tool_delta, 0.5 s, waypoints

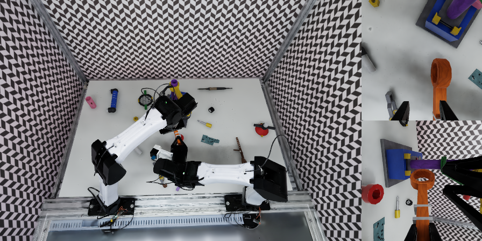R 5 763 333, -2 29 96, 4 -95 29, 14. L -35 735 386, -9 95 31, 94 -2 33, 36. Camera 943, 2 87 49, 100 -2 0

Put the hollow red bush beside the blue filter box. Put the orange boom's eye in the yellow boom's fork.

R519495514489503488486 L500500500500500500499
